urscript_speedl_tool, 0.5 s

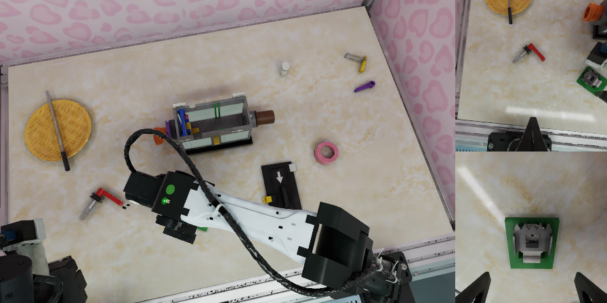R -80 704 56, 0 100 0, 34 0 94, 88. L -271 532 -46, -11 88 46, 96 -3 29, 0. Camera 767, 0 96 28, 100 0 0

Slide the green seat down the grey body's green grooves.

speedl(in_tool([0.000, 0.000, 0.000, 0.00, 0.00, 0.00]), a=5) # right
rq_move(14) # right
speedl(in_tool([0.068, -0.063, 0.034, 0.07, 0.02, -0.17]), a=5) # left
rq_move(255) # left
